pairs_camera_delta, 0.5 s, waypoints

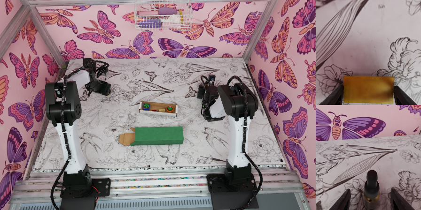R 272 -112 1077, 11 -66 74, 99 10 -6, 55. L -307 -81 1082, 11 21 97, 95 26 -16, 71. Camera 877, 0 -54 -84

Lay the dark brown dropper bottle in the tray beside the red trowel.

R: position x=+0 y=+2 z=+5 rotation rx=-1.3 ry=+0.1 rz=-0.7 grip=+1 | L: position x=-2 y=+2 z=+0 rotation rx=-0.8 ry=-0.3 rz=+0.4 grip=-7
